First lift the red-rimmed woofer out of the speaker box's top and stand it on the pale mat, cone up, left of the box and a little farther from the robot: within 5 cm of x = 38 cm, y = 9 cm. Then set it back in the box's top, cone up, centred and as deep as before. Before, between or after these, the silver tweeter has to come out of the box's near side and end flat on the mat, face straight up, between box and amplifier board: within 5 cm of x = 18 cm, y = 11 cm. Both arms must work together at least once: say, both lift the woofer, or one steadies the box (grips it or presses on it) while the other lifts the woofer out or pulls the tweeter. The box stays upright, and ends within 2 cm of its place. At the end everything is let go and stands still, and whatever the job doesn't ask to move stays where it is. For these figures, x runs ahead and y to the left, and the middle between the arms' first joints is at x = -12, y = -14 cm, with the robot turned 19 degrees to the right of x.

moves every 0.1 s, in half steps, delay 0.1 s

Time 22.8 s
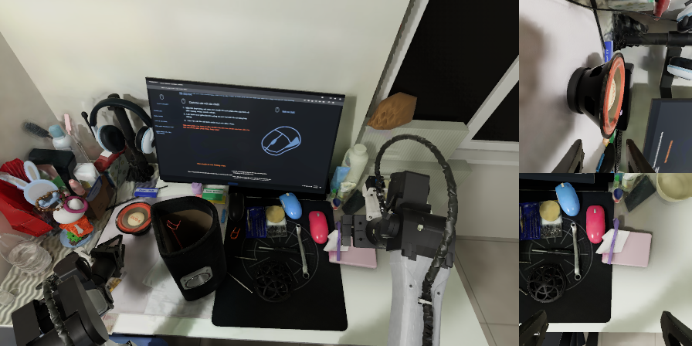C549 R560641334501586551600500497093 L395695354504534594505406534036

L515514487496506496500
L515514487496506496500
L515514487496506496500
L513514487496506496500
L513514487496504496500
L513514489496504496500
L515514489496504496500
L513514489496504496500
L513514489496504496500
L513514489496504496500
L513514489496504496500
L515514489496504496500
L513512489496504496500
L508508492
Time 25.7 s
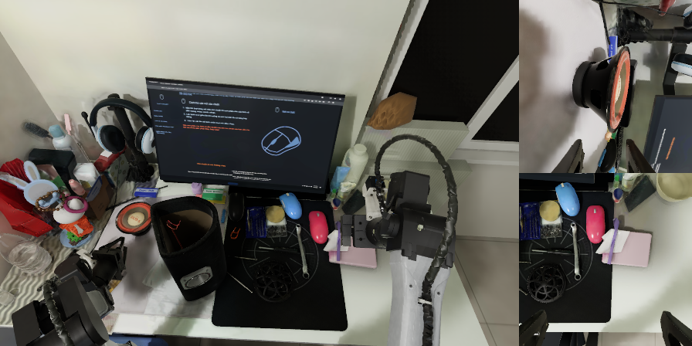C549 R560641334501586551600500497093 L396697352506535593504406535036

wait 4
L500502508
L499504518
L498506538
L493508558
L491500566
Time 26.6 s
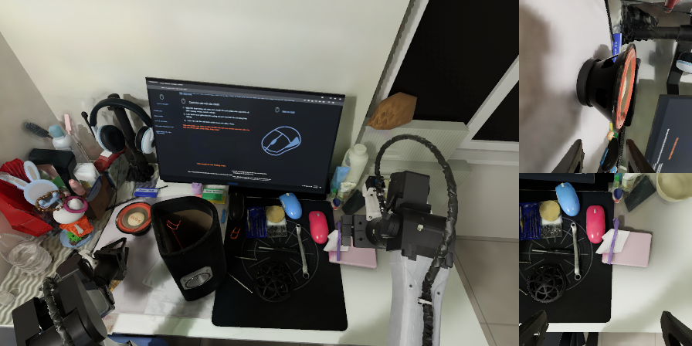C549 R560641334501586551600500497093 L397699355509537592503407537036

L485494563506496502500
R494502500502498498500 L486494551506494502500
R488502499504494496500 L488494545504494502500
R470506497512486493500 L490486534510494500500
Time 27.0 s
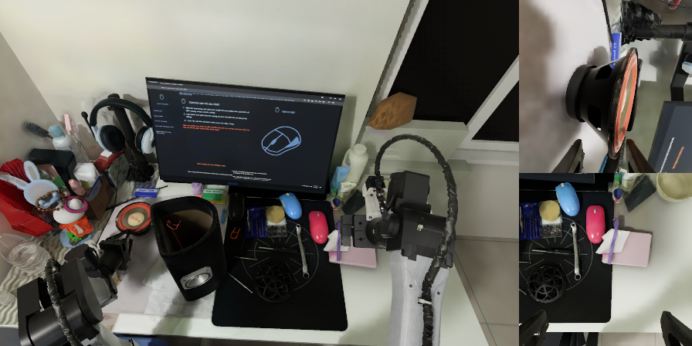C549 R560642334501586551600500497093 L397700362509537592504407537036

R456504494519480487500 L491476526514494501500
R442502493527474481500 L489472519516496501500
R438498497535470478500 L491472516516496499500
R436500503537468476500 L495482512512496499500
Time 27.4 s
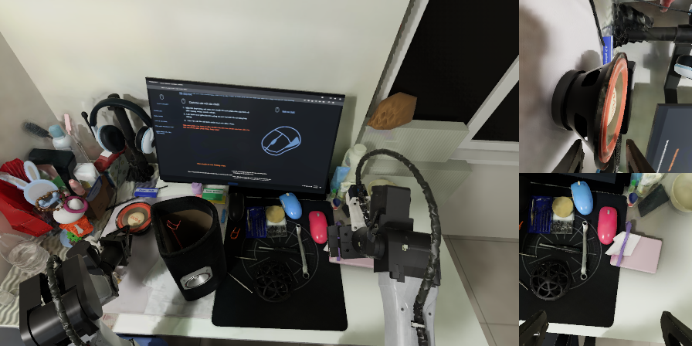C549 R549645331498581558599494512093 L396697364507532595505405532036

R438498507539470474500 L500490510508498498500
R437496511541470474500 L502496508504500498463
R439494511541472474500 L500496508504498498463
R441494511543474476500 L500484506504500498484
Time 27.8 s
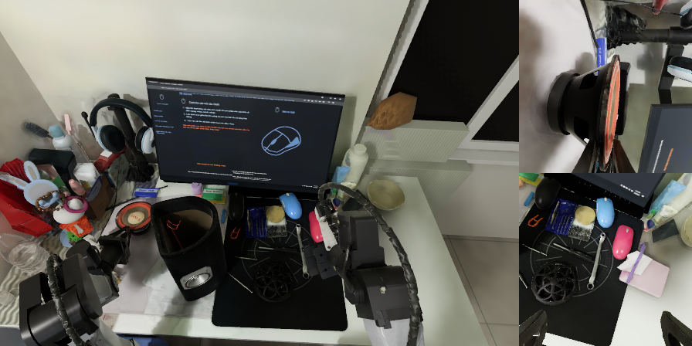C549 R537648328492572569593480531093 L396696364507530595504405530007

R441490513543474476500 L500472506504500498493
R441490513543476476500 L500444504504500498493
R439488511545476478500 L502416504504500498493
R441490511545476480500 L502390504508500502493
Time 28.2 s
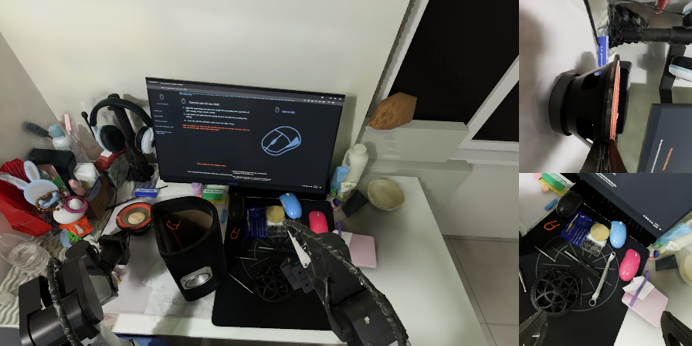C549 R526651327486562577583466543093 L397696363508533594502406533007

R445488509545476480500 L498368506514500507493
R465482512537486486500 L493382514516500509493
R469478513533488490500 L495378512517500513493
R469480511532490492500 L502378504517500513493
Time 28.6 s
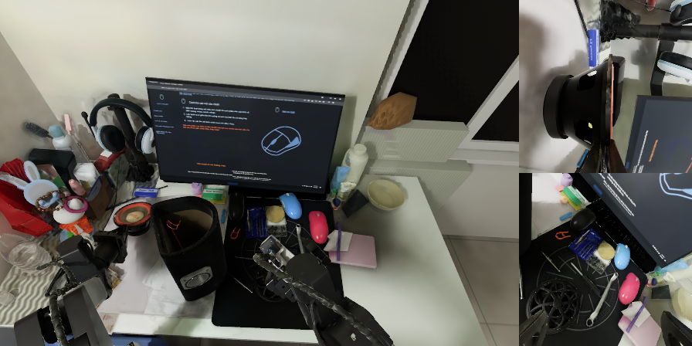C549 R517653327479551584571449549093 L399685360508536593500407536007

R462488504533484490500 L508366498517502515493
R458494500533482490500 L510350498521502519493
R462490500533484490500 L510342498521502521493
R460488500532484492500 L512346495521502523493
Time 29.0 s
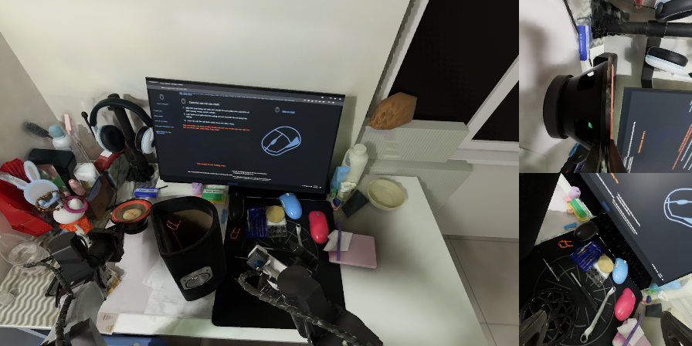C549 R510656326472543586561439551093 L401673356507536593501407536007

R474482505526490495500 L508376500519502519493
R474484503526490495500 L512378499517504519493
R472486501528488495500 L514374497517504517493
R462494496528482493500 L518354491519504521493
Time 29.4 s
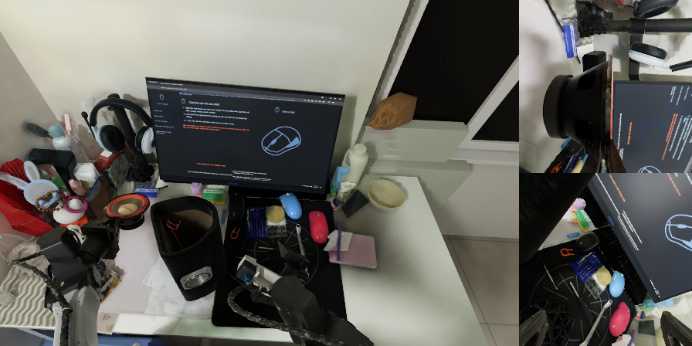C549 R504657325466536587553431549093 L403664353506538592503408538007

R474490499524488495500 L514360497523504521493
R474486499526488497500 L514356497525504523493
R468486496528486497500 L516362493521502521493
R464496492528482495500 L521354487521502521493
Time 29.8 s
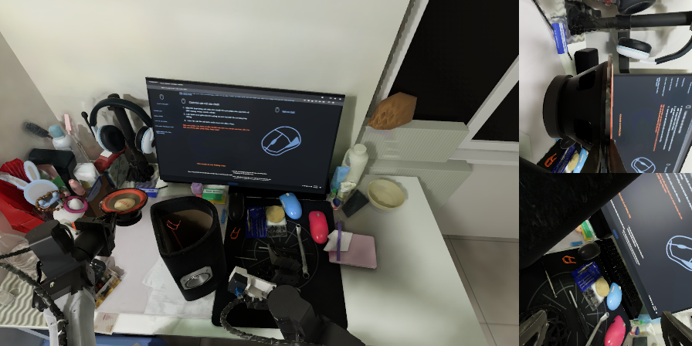C549 R500660324460530586544424547093 L405653350505538592507408538007

R472490497524486497500 L516366491523502519493
R472486497524486497500 L517360489525504521493
R466488492526482497500 L519360487523502521493
R459498488528478495500 L523350483521502521493
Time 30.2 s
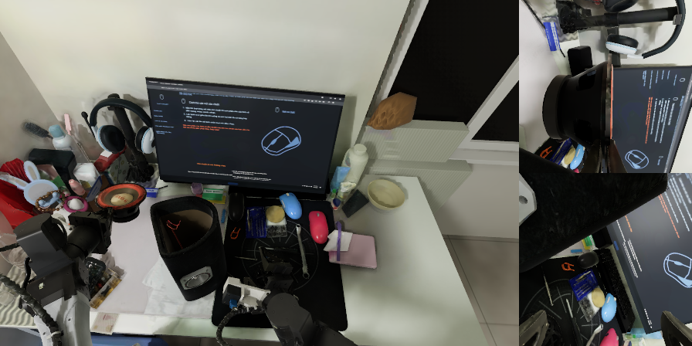C549 R496661323454524586537417542093 L408642347505538592509408538007

R469496488522482499500 L519364489523502521493
R466490490522482499500 L521362485525504521493
R463488488524480499500 L521366481523502521493
R457498484526476495500 L525356477521502521493
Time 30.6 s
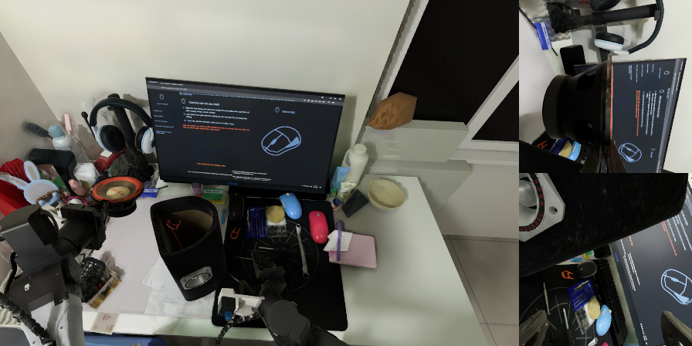C549 R492664321448519583529412538093 L410631344504538592513408538007

R465498486522480497500 L519368485523502521493
R465494486524480499500 L525374483523504519493
R463490486526478499500 L531384481521504517493
R459494482528474497500 L543378476519506515493
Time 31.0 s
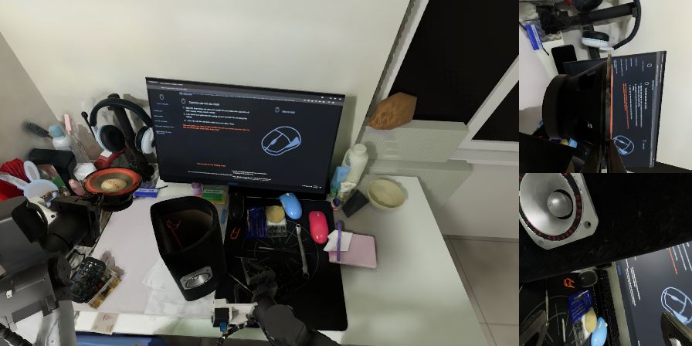C549 R487669320441517579519408533093 L414619341504538593517408536007

R467488484522480501500 L533388482523506515494
R467486482524478501500 L543398478523506513493
R463486482526476501500 L555416477521508511493
R459496480528474497500 L574416470522510509494
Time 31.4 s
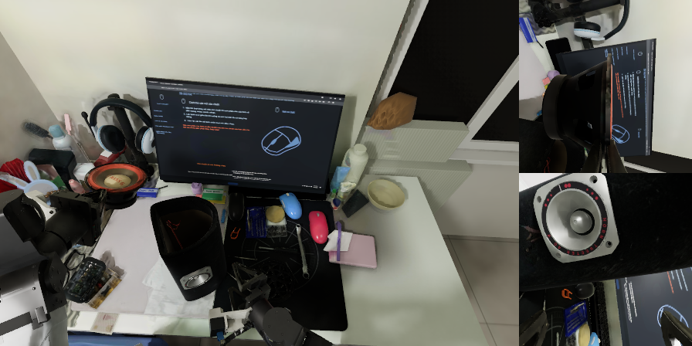C549 R482671318434513574511404527093 L422613337508539592521409536007

R469492482522480501500 L553412473528506507494
R469484482524480503500 L549414472532502504494
R465480480526476503500 L551424474532500500494
R463492480528476499500 L563432477530502497494
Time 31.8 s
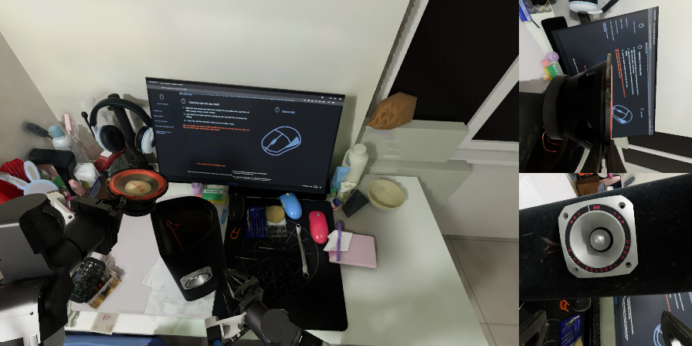C549 R478674317429511569505402521093 L432611333515539591526410534007

R471490481524478501500 L545438484528500493494
R475484483522482503500 L524444493526492491494
R479476485522484505500 L510446502526486491494
R479482487518486503500 L516442503526488491494
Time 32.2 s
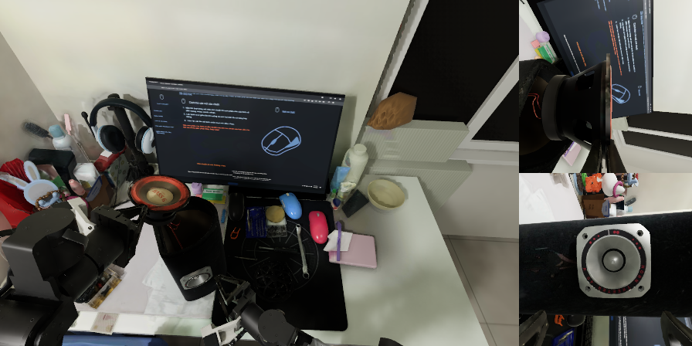C549 R474676315422509562498401512093 L444611327523537590529409530007

R483488487516486503500 L516438505529492487494
R487488487514488503500 L506434508529488487494
R488488489512490505500 L502434510529488485494
R492488492510492504500 L497430512529486485494
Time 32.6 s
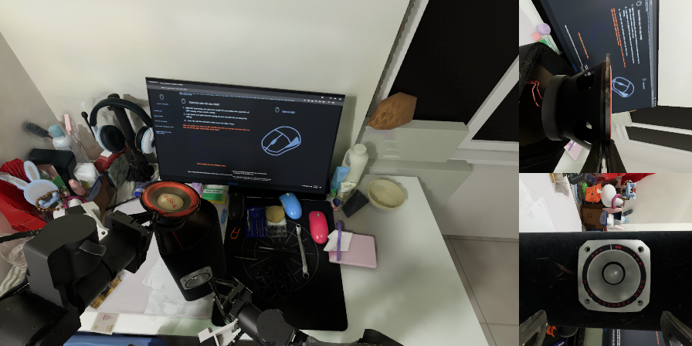C549 R471677313419507558496400507093 L448613326525539589531410531007

R494490494508494504500 L502428510531490483494
R494492492508494502500 L504428510529490483494
R492494492508494502500 L508430508529492483494
R492496492508494502500 L510426508531492481494
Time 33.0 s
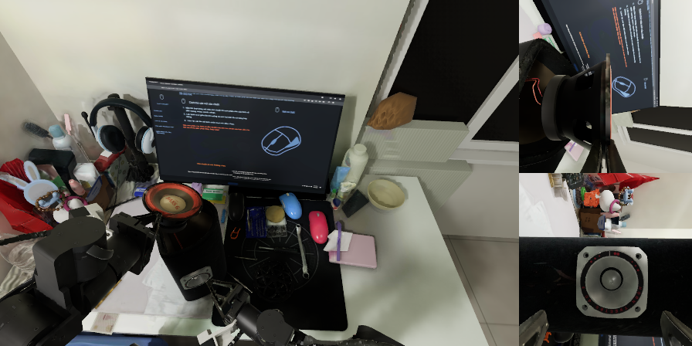C549 R470676313418506557496400504093 L450613326525539589532410531007

R496496494506496502500 L502426510531490481494
R498492496504496504500 L495426514529488481494
R500488496504496504500 L491424516529488479494
R500490496 L491422514529490479494
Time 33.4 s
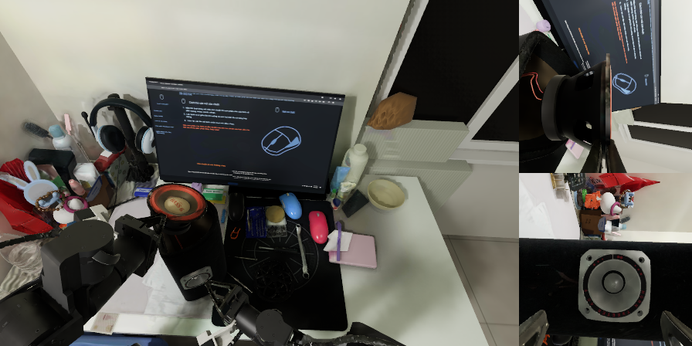C549 R469677312417506555495400503093 L452614325525539588532411531007

R500492494 L493422514529492479494
R500492496 L497422514529492481494
R500490496 L497422512529492481494
R500490496 L499422512531494481494
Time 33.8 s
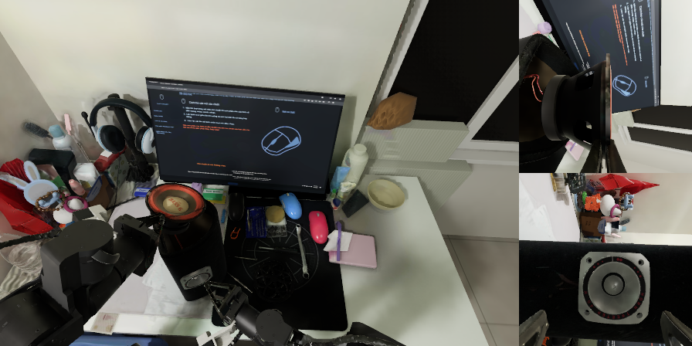C549 R469677312417506555495400503093 L451614325524539589532411531007

R500490496 L496420510531492479494
R500490498 L497422512531492479494
R502492498 L497422512529492481494
R502492498 L497422512529492481494
R500492498 L497422512529492479494
R502494498 L495420512531492479494
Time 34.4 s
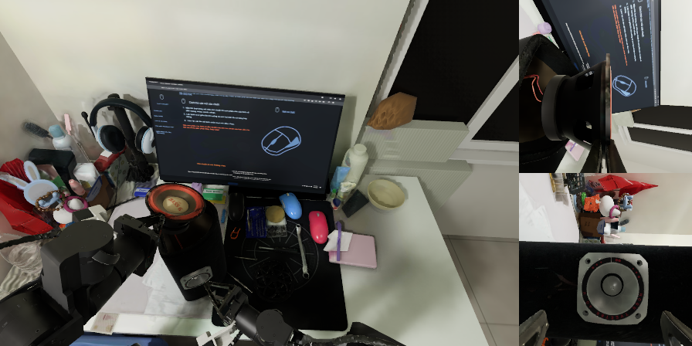C549 R469677312416505554496400502093 L451614325524539589532410531007

R502494498 L495420512531494479494
R502494498 L497422512529494481494
R502494498 L499422512529494481494
R502494498 L499422512529494481494
R502494498 L500422510531494481494
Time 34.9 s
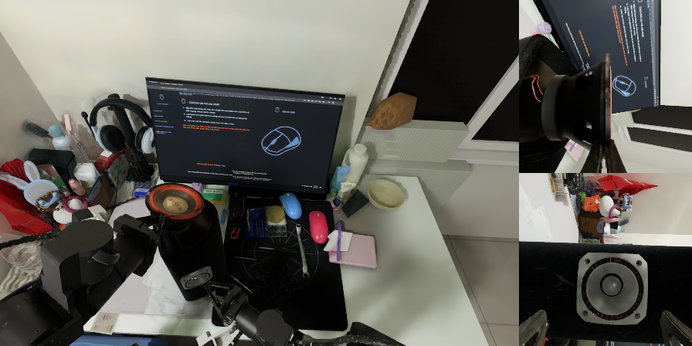C549 R469677312416505554496400502093 L451614325524539589532410531007

R502494498 L498420510531494481494
R500494500 L497422512529494481494
R500494500 L497422512529494481494
R500496500 L499422512529494481494
